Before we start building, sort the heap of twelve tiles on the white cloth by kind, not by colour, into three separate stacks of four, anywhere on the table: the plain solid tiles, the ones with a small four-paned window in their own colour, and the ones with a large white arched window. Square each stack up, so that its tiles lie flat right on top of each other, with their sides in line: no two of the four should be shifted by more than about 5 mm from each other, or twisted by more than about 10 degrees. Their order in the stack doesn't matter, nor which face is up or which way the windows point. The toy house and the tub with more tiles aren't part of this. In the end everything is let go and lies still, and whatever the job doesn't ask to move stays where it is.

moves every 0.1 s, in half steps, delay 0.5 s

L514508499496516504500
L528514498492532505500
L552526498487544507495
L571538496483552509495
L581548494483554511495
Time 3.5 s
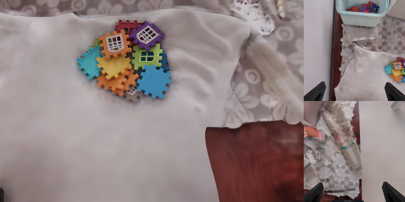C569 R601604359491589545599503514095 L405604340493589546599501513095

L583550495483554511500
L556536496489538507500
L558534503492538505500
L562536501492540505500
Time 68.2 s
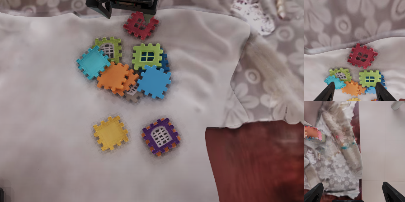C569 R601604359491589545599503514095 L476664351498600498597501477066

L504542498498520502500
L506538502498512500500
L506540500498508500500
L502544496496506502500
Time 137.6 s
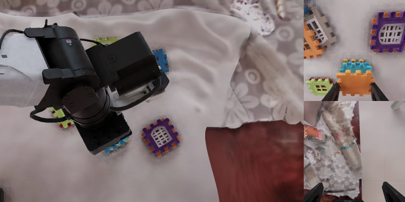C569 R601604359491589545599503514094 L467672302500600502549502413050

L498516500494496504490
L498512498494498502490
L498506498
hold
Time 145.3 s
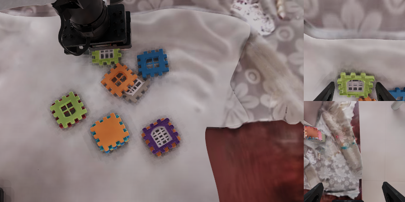C569 R601604359491589545599503514094 L463677341503600507600497506066

L500500500500502500476
L500500500500502500487
L500500500500500500492
L500500500500500500492
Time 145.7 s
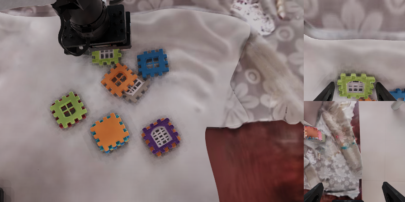C569 R601604359491589545599503514094 L463677341503600507600497506066

L500500500500500500492
L500490498
L500480498
L498456498
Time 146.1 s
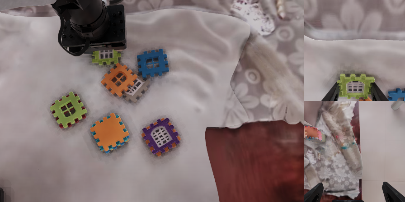C569 R601604359491589545599503514094 L463677341503600507600497505050

L500434498
L513426487502516498490
L526426476504532498490
L538438455502546498490
L549452440500554500490
L554460432500556500490
L554464432500556498490
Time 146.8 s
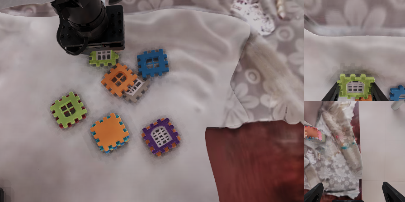C569 R601604359491589545599503514094 L462674340501600505600499504050

L551464434500556496490
L551466434500556496490
L552468432500556496490
L552470430498556496490
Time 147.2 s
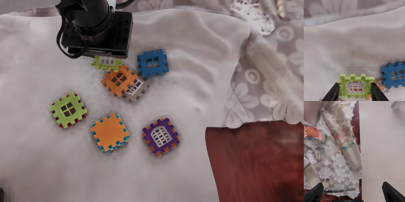C569 R601604359491589545599503514094 L467671333500600503598501481050

L552472430498556496490
L552474430498554496490
L540474451498538496490
L540476457498536496490
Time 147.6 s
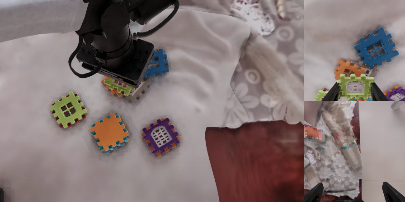C569 R601604359491589545599503514094 L474671323499600502589502454050

L535480461496532496490
L535484459496532498490
L529488462496526500490
L527490464496522500490
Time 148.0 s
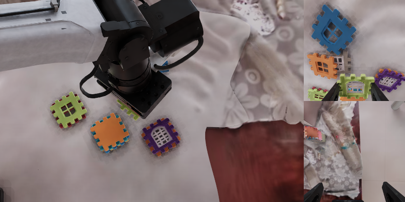C569 R601604359491589545599503514094 L481670312498600502573503432050

L522490470496516498490
L522488474496514498490
L522488474496512498490
L524488474496512498490
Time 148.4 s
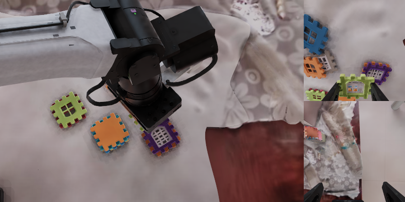C569 R601604359491589545599503514094 L484669308498600502563503422050

L524490472496512498490
L522490474496512498490
L518488479496508498490
L515488483496504498490
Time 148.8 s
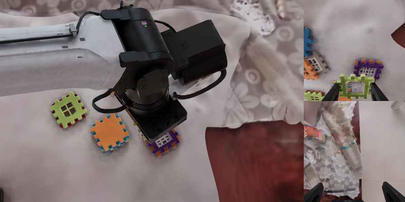C569 R601604359491589545599503514094 L486670305498600502557503418050

L513488487
L513488487
L513488487
L513488487
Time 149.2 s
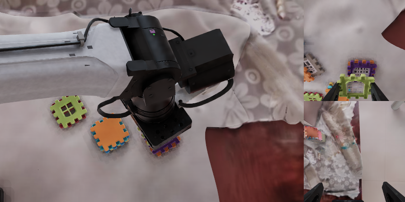C569 R601604359491589545599503514094 L487670303497600502554503416050

L511490489
L507494491
L502498494
hold
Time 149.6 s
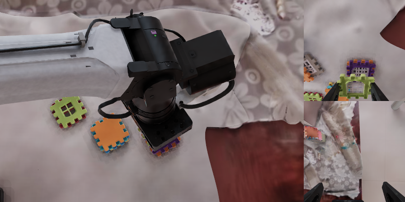C569 R601604359491589545599503514094 L488670303497600502553503415050

hold
hold
hold
L500508500498500500490
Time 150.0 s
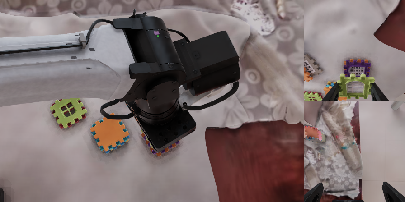C569 R601604359491589545599503514094 L489668301498600501552502415050

L500516498498500502490
L500524498
L500526500498502502490
L500524500
L498524500
L496526500
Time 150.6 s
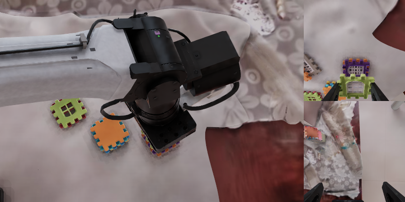C569 R601604359491589545599503514094 L489669301497600500552501415050

L494526500
L492526499
L494524500
L492520499
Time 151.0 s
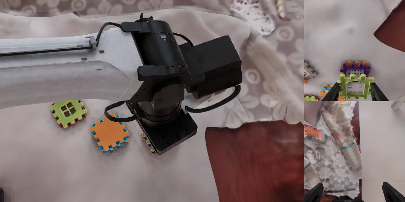C569 R601604359491589545599503514094 L489671301496600499552501415050

L492516499
L492514497
L492512497
L490512497
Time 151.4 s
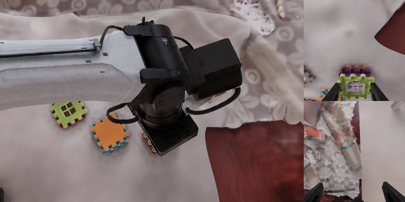C569 R601604359491589545599503514094 L490674301497600499552501415050

L492510497
L496506500
hold
hold
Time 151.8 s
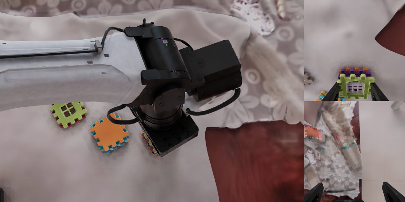C569 R601604359491589545599503514094 L490674301497600499552501415050

hold
hold
L498500500500498502514
L498498500500498502509
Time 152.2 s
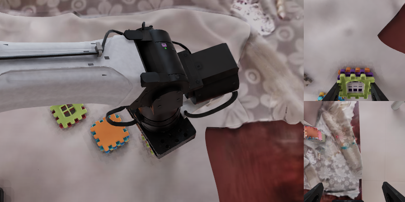C569 R601604359491589545599503514094 L489676301496600499552501415050

L500498500500498502505
hold
L502486502
L504476502
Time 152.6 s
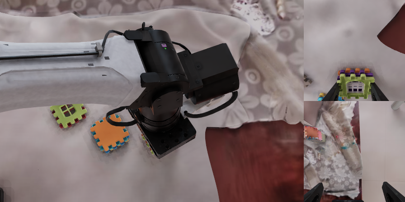C569 R601604359491589545599503514094 L489676301496600499552501414053

L504452502500500498507
L506432502500500498507
L486430523499492492506
L467434541499486488500
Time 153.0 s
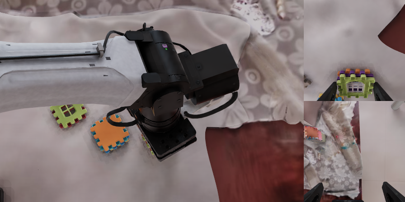C569 R601604359491589545599503514094 L488676300496600499552501414059

L445450558497482486500
L434464567497482486500
L445478556497488486500
L454486552499490484500
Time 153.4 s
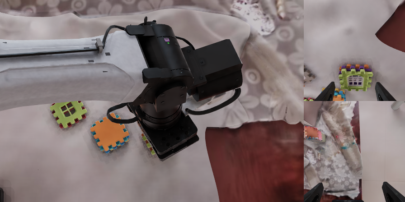C569 R601604359491589545599503514094 L489673301495600498552501414066

L464486549499492482500
L468484550501494482500
L481480543503496482500
L485480533503498484500
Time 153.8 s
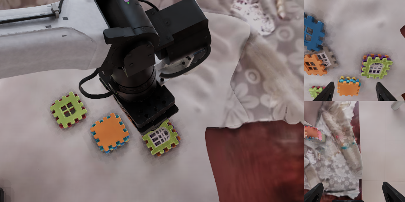C569 R601604359491589545599503514094 L478668310498600495562497422067

L490480527503500486500
L488482525503500488500
L488482523505500488500
L490482519505500488500
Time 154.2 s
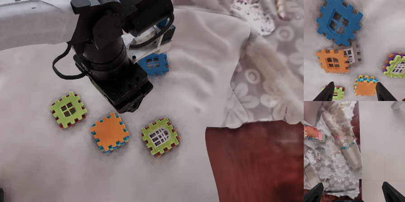C569 R601604359491589545599503514094 L471669318502600493567493426067

L492480519505500488500
L494478520505500488500
L492480519505498490500
L495480516505500490500
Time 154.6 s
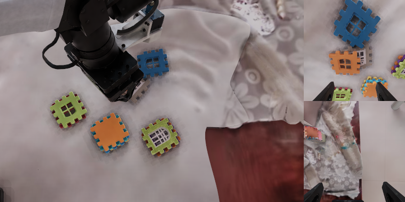C569 R601604359491589545599503514094 L468670321505600492567491427067

L497478512505500490500
L501478508505500490500
L502478506505500492500
L504478506505500492500
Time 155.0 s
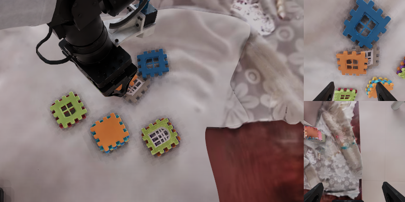C569 R601604359491589545599503514094 L466670323506599492568490427067

L504478506505500492500
L502482506505500492500
L502488504
hold
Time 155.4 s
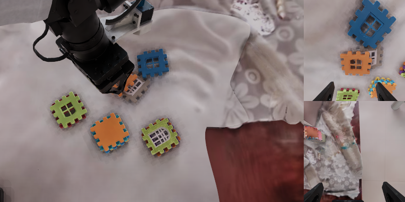C569 R601604359491589545599503514094 L466670324507599492568489428067

hold
hold
hold
hold
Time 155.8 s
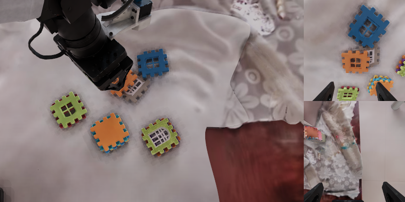C569 R601604359491589545599503514094 L466667325510599494568488427067

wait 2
L507514507
L517524513498500498500
L517524511
L517530511496500498500
L517528513
L517528513500500496500
L515524511
L511524507
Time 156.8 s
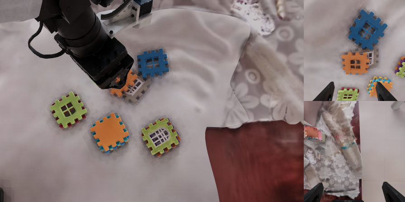C569 R601604359491589545599503514094 L467668325512599494567488427067

L506528502
L504532498
L502532496
L502530496
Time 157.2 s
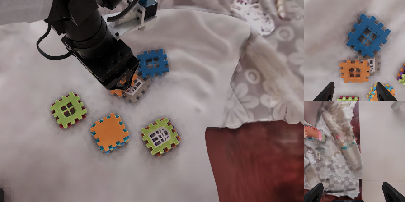C569 R601604359491589545599503514094 L469671326513599493567486427067

L502528496
L502524496
L500520494
L500518494
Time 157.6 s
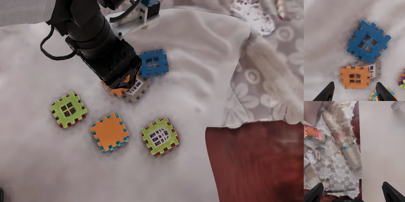C569 R601604359491589545599503514094 L470673327515599495567486427067

L500518494
L500516494
L498514494
L498508496
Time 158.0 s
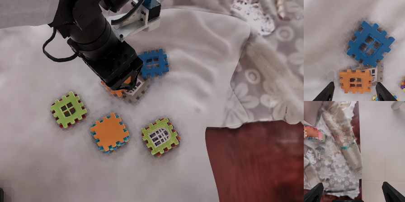C569 R601604359491589545599503514094 L470674328515599495567486427067

hold
hold
hold
L500502500498498500475
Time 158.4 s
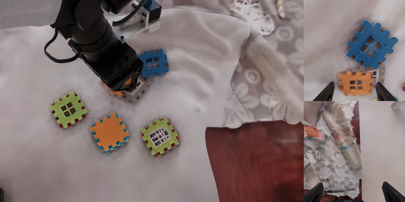C569 R601604359491589545599503514094 L470676327514599494567486427067

L500502500498498500475
L500500500498498500487
L500500500500500500492
L500500500500500500492
L500500500500500500492
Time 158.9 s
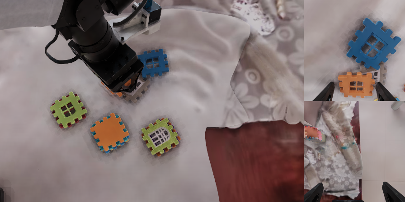C569 R601604359491589545599503514094 L470676327514599493567486427056

L500490500
L498480502
L498458502
L500434502
L479428488506510504490
L456428474513520509490
L433444461515526513490
L421466456517528517490
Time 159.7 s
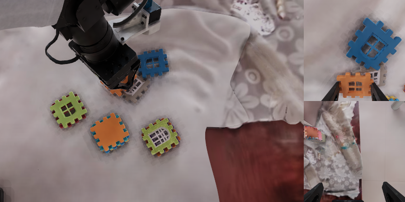C569 R601604359491589545599503514094 L470676327513599492567486428050

L427484460515526517490
L444488475513522515490
L457486485513518509490
L465484491513514507490
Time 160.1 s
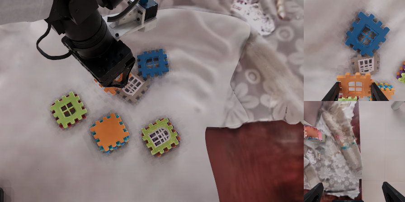C569 R601604359491589545599503514094 L466669324511599493565488425050

L469484489514514505490
L474482494514512503490
L480484496512512503490
L482484499512510501490
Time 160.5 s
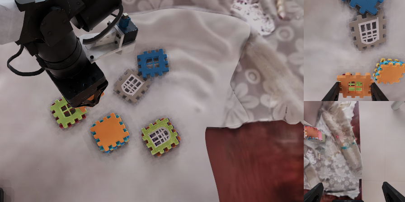C569 R601604359491589545599503514094 L456669317502600494559494419050

L482486501512510501490
L482484499512510501490
L484484501512510501490
L490484505510508501490
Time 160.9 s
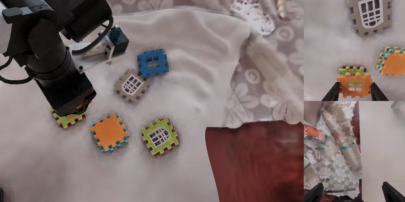C569 R601604359491589545599503514094 L452669314500600495556497417050

L494484506510508501490
L497484508510506501490
L497484508510506501490
L497484508510506499490
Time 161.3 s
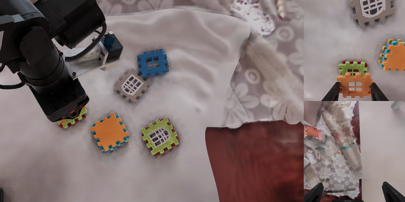C569 R601604359491589545599503514094 L449669312499600496554498416050

L497484508508506499490
L498486506508506499490
L498492504504504500490
hold
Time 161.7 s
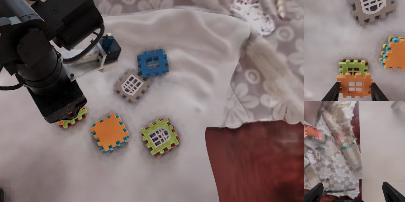C569 R601604359491589545599503514094 L449669312498600497554498416050

hold
hold
hold
L500508498
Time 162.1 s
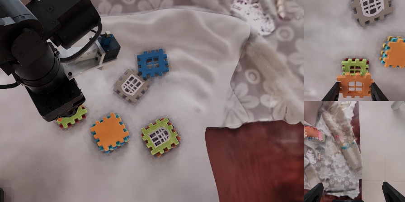C569 R601604359491589545599503514094 L449667313499600501552501414050

L500518498
L500526498500500498490
L502530498
L506526502
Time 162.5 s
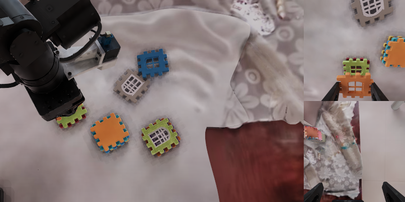C569 R601604359491589545599503514094 L449667313499600501551502414050

L510524505
L510524505
L506526502
L504526500
L504526500
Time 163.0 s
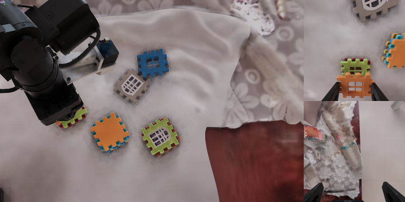C569 R601604359491589545599503514094 L448671312498600501551502414050

L504520500
L504516500
L504512500
L504512500
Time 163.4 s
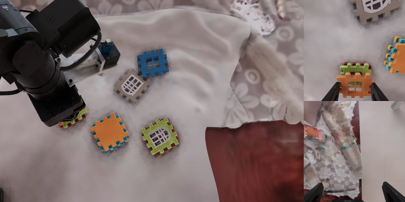C569 R601604359491589545599503514094 L448672313500600502551502414050

L502512500
L502510498
L502506498
hold
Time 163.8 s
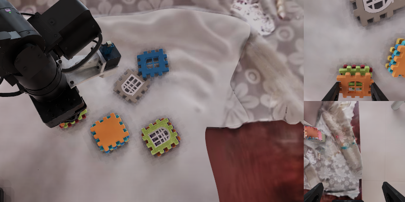C569 R601604359491589545599503514094 L449674313500600502551502414050

hold
hold
hold
L498500500500498500514
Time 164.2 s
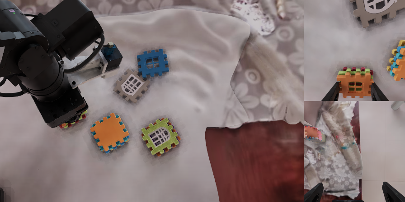C569 R601604359491589545599503514094 L449675313499600502551502414050

L498500500500498500508
L500498500
hold
L500488502
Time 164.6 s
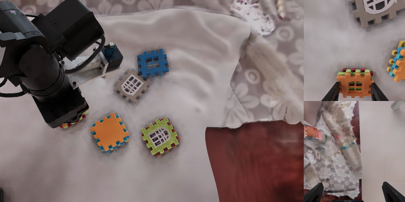C569 R601604359491589545599503514094 L449675313499600502551502414050

L500478500
L500454502500500500508
L504432504502500498508
L517428513502484496505
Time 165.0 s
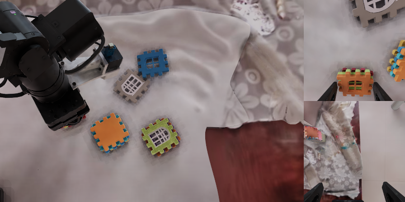C569 R601604359491589545599503514094 L449675313499600502551502414058

L527438516500468496500
L535460519496454500500
L543476519492448501500
L547488520490446501500
L551490520492444499500
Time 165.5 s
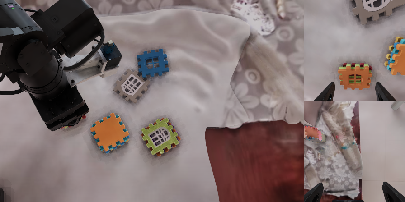C569 R601604359491589545599503514094 L449670314499600501552502415066

L551490520492442499500
L552490522492442499500
L552492524492442499500
L552494522492442499500
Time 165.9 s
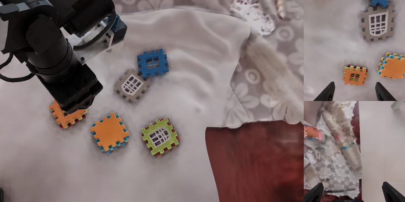C569 R601604359491589545599503514094 L456666318499600500569501428066

L552494522492442499500
L553494520492442501500
L550496522492440501500
L549496520490442501500
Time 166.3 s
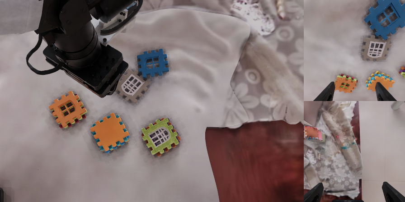C569 R601604359491589545599503514094 L464666323500600497586499448066

L531496511492456501500
L527496508492460501500
L524494506492464503500
L529494510494466502500
